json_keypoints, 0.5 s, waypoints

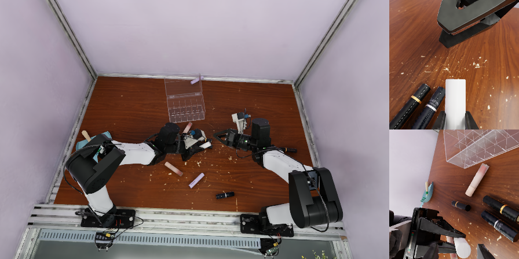R 318 -112 127, 38 85 -36, 24 -47 -85, 37. L 288 -44 77, 24 -85 -46, -95 -30 4, 19. Camera -107 -17 898, 51 0 -86, 4 -100 2
{"right": {"points": [271.9, -213.9, 170.5, 311.0, -98.5, 151.5, 324.8, -125.3, 102.9]}, "left": {"points": [259.0, 58.1, 132.0, 269.9, -50.0, 77.6, 306.8, -38.6, 76.1]}}

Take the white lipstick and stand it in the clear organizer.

{"right": {"points": [271.8, -213.9, 170.3, 311.2, -98.6, 151.5, 324.9, -125.3, 102.9]}, "left": {"points": [263.2, 55.9, 139.9, 280.3, -52.9, 89.4, 312.5, -42.3, 88.8]}}
